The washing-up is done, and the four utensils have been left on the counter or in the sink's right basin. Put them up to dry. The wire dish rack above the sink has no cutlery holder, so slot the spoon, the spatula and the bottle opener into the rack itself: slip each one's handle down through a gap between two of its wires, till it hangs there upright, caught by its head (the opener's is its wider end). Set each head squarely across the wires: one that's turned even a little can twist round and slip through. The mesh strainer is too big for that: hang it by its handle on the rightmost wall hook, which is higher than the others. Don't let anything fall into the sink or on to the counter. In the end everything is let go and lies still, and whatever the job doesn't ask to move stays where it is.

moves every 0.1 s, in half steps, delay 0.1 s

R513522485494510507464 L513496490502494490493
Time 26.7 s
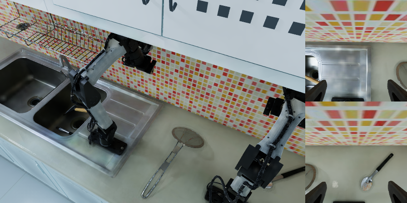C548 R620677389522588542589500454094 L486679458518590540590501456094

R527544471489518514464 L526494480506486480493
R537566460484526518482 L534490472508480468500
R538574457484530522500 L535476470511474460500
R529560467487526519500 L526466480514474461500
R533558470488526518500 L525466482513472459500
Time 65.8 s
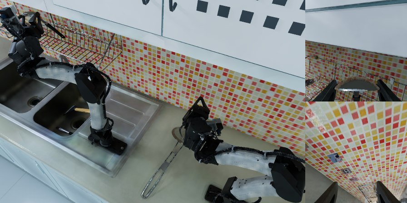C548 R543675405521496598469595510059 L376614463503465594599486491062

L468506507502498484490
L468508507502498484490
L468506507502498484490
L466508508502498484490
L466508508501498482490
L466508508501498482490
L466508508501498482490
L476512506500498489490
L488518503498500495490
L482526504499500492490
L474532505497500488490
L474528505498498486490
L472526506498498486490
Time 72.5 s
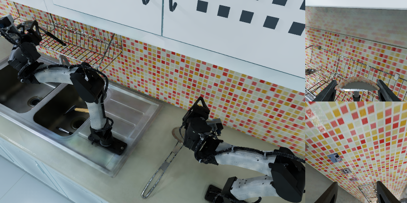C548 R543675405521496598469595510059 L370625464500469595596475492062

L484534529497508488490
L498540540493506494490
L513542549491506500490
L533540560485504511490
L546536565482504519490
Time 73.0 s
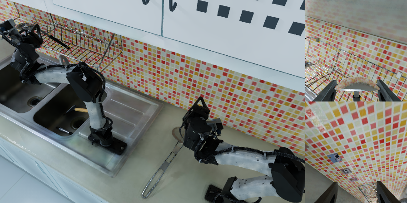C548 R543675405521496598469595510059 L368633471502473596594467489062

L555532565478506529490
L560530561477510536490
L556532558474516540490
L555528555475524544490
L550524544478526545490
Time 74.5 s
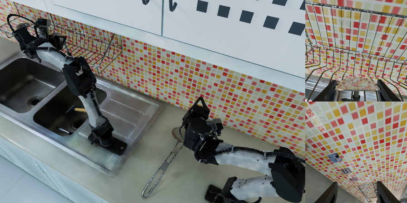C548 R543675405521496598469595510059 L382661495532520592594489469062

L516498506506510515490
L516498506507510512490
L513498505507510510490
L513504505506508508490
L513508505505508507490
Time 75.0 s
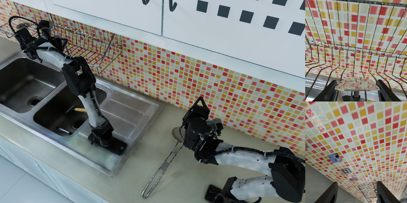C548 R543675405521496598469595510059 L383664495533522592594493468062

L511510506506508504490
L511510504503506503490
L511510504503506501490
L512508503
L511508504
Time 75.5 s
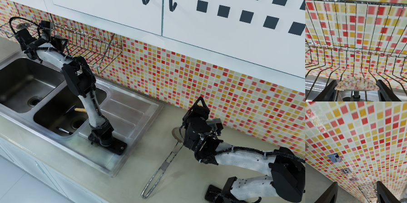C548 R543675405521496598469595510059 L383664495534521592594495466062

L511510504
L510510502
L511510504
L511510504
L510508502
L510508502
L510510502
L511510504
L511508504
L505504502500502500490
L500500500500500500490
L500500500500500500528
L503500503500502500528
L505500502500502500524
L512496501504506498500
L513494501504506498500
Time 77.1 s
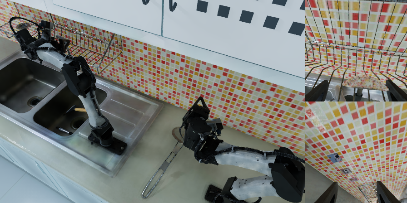C548 R543675405521496598469595510059 L382665495532523592595496468089

L513492501505508496500
L515490500505508498500
L516490502505508498500
L516490502505508498500
L515490500505508498500
L515488500505508498500
L516488502505508498500
L516488502505508498500
L516488502505510498500
L518488501505510498500
L518486501505510498500
L516486502505510498500
L516486502505510498500
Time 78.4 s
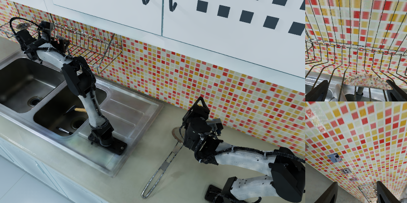C548 R543675405521496598469595510059 L381666495531524592595495469089

L516486502507510497500
L516486502508510499500
L516486502508510499500
L520486500508510499505
L523486498507510497505
L526484495507512497500
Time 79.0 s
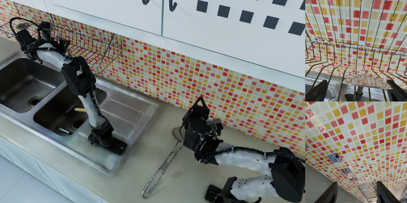C548 R543675405521496598469595510059 L382666495531524592595495469092

L530480493510512498500
L531476486512512497500
L531474480513512494500
L526468469514512492500
L522466460515510489500
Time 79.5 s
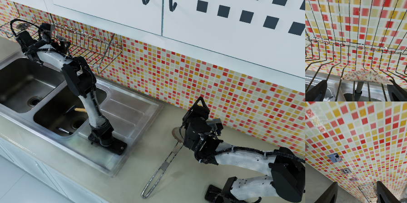C548 R543675405521496598469595510059 L382667494531524592595494469093

L515462443516504491500
L512458433515500494500
L505458421511490491500
L502456416508486488500
L513458431506490489500
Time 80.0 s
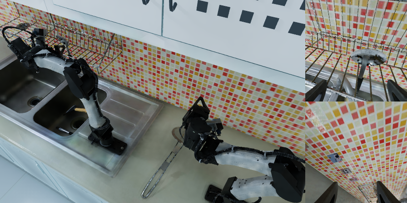C548 R543675405521496598469595510059 L377667483523521595597490479093

L515468434501488482500
L515486434495484474500
L510512439488478468500
L508530448481476467500
L513550470475480467460
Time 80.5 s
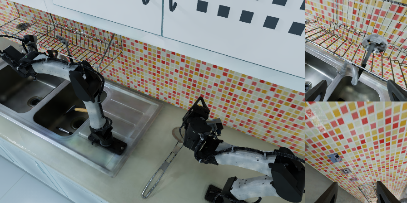C548 R543675405521496598469595510059 L372668470508526596598478497093

L514564483471482469460
L516546491479488477474
L518550496477490477494
L517554504475490478500
L518550507479494481500
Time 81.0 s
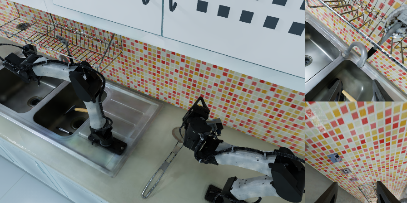C548 R543675405521496598469595510059 L371681466500544590592465517049

L521562513475494478500
L518570516474492476500
L516566517477494477500
L514574518474492474500
L512576519472492475500
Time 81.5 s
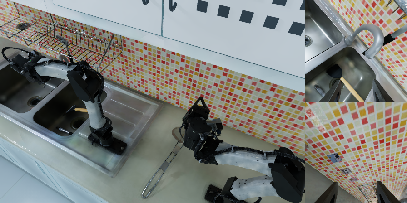C548 R543675405521496598469595510059 L372694467500560580587460530049

L516566517477492477500
L519572518474492476500
L519576518472488475500
L517564519477490477500
L517572514474488476500
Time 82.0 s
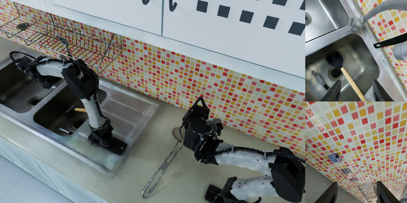C548 R543675405521496598469595510059 L374708469503575566579458544049

L515576509474486476500
L517566508478488479500
L519572505476488476500
L518574501474486476500
L518562501478488479500
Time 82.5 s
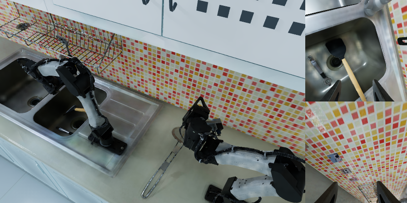C548 R543675405521496598469595510059 L375722469508586551570459559049

L525570498474486476500
L527574497472484475500
L526556500478488479500
L528558499475488478500
L530558498473486479500
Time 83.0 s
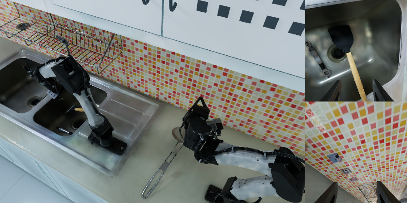C548 R543675405521496598469595510059 L376736468513593535560464572049

L532560499469484479500
L533558501467484480500
L528534503477488486500
L522522506480488489500
L517514508483488492500
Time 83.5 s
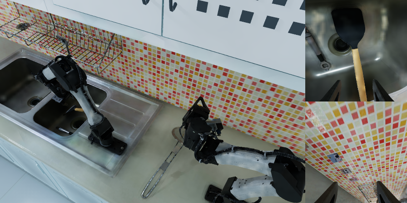C548 R543675405521496598469595510059 L380748466519597518551475582049

L517514508485490491500
L519516509485492491500
L517510510487494490500
L516508511488494492500
L516502511492496492500
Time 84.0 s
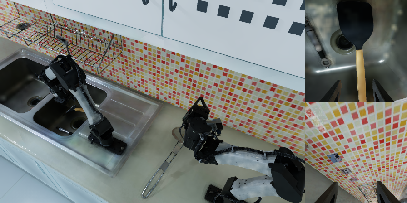C548 R543675405521496598469595510059 L381752466519598509547483587049

L518504507490496491500
L519506509490496491500
L519504509492496491500
L519502509492496492500
L517500508492496492500
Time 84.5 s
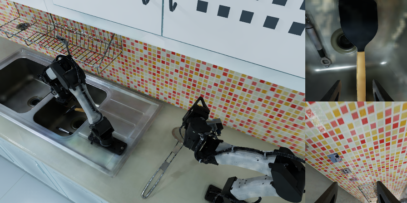C548 R543675405521496598469595510059 L381755466519598505545487589049

L517498508494498492500
L517496508496498491500
L517494508499500492500
L517492510499500492500
L516492511499500492500
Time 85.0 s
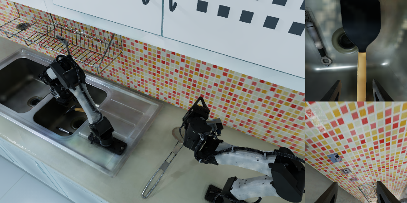C548 R543675405521496598469595510059 L381755466519598503543489589049

L516492511499500492500
L516492511500500491500
L517494510500500491500
L517494508499500492500
L517494508499500492500
L517494510500500491500
L517494510500500491500
L517494510500500491500
L520514515501500493500
L521534519503500492500
L519534518502502495500
L516540521507500497500
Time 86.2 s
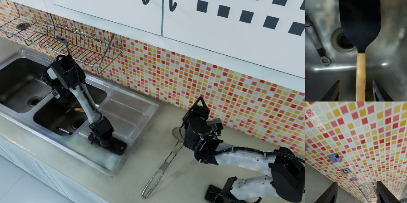C548 R543675405521496598469595510059 L382757467520598501544490589049

L514540522509500500500
L514536522511500500500
L513534520509498500500
L512530519508498499500
L512524517507498497500
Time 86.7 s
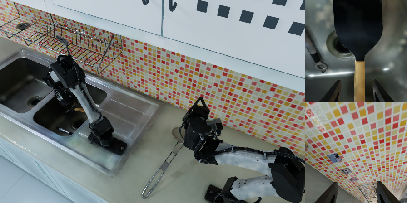C548 R543675405521496598469595510059 L383763468518598503544489589049

L516522512504500494500
L520520506501500493500
L522516506500500491500
L523516503500500491500
L524516500498500490500
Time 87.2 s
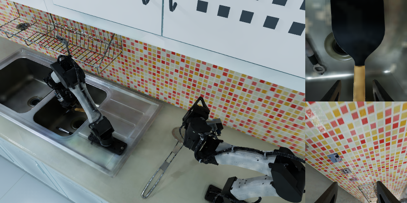C548 R543675405521496598469595510059 L384765468518598503544490589049

L524518500498500490500
L524520500498502490500
L522516501500502489500
L519510505500500491500
L518506505501500493500
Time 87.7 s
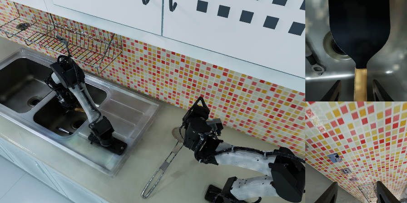C548 R543675405521496598469595510059 L385767468520598501543490590049

L518504505501500493500
L518504505501500493500
L518504505501500493500
L518504505501500493500
L518504505501500493500
L515504504501500493500
L514504503501500493500
L510502502
L509500500
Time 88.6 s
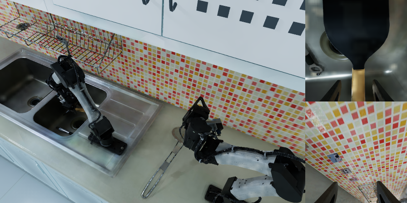C548 R543675405521496598469595510059 L386768468521598501544490589049

L507500501
L506500499
L506500499
L506500499
L506500499
L506500499
L506500499
L506500499
L504500498
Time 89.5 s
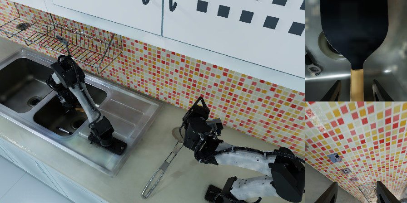C548 R543675405521496598469595510059 L386768469522597502543489589049

L504500498
hold
hold
hold
hold
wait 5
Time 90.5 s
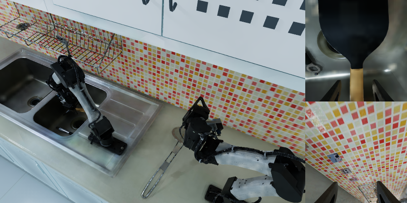C548 R543675405521496598469595510059 L387768469523597501543489589049

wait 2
L500500500500500500460
L500500500500500500460
L500500500500500500472
L498500501501500502483
L498500501500500500483
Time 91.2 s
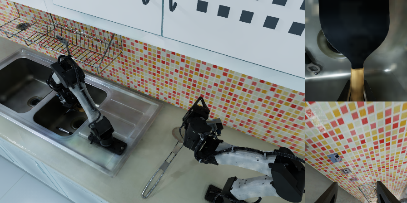C548 R543675405521496598469595510059 L387768468523597501543489589018

L498500501500500500483
L503470497
L506442493
L509410485511498500490
L507380486522496501490
L517352479541496504490
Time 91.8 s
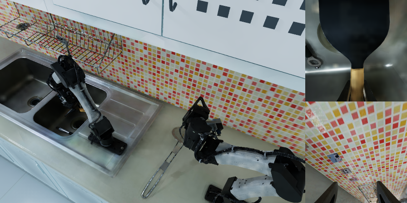C548 R543675405521496598469595510059 L389764467526596500543488590018

L530344469551496502490
L564360461549502502490
L588376466544508505490
L598408475533514510490
L593432483525514511490
